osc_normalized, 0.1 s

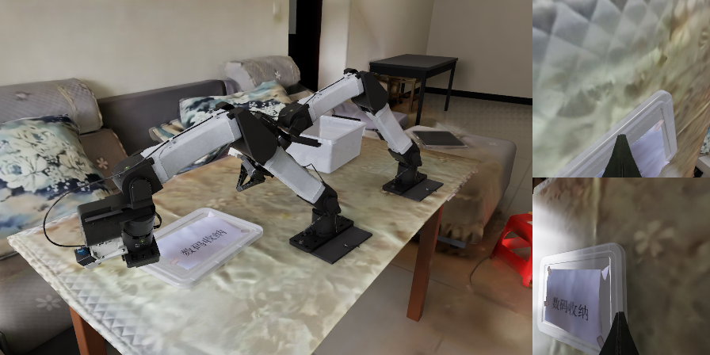R 237 306 89, 44 45 -78, 12 -89 -44, 0. L 175 665 51, 48 -11 -87, 84 -24 49, 0. Camera -533 988 553, 64 -66 -39, -71 -70 0

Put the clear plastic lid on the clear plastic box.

[-0.004, 0.010, -0.031, 0.009, -0.003, 0.004, 1.00, 0.000, -0.002, -0.007, 0.000, 0.000, 0.000, 1.00]
